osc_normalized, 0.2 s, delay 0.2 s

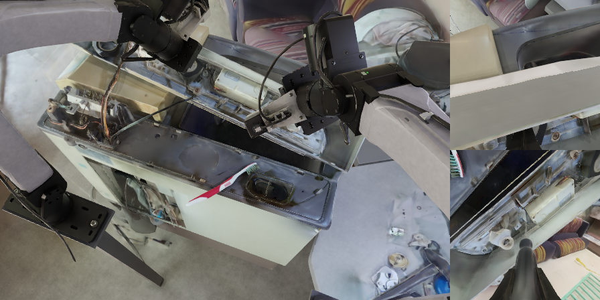R 317 -59 166, 43 35 -83, 51 67 54, 24. L 378 184 113, 48 -12 -87, -26 -97 -1, 0. Camera -76 -77 705, 42 16 -89, 36 -93 0

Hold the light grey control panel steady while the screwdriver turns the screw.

[-0.008, 0.011, 0.003, 0.008, -0.014, 0.013, 1.00, 0.000, 0.004, 0.000, 0.005, 0.000, 0.000, 0.99]
